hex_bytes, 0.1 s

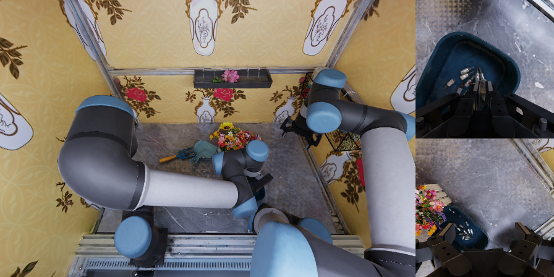R 350 562 446, 1 100 -1, 74 -1 -67, 85. L 162 767 350, 0 100 0, -83 0 -55, 10. Camera 880, -1 77 64, 100 2 0

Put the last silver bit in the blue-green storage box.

8008008008008008000058037FD810800800800FE9
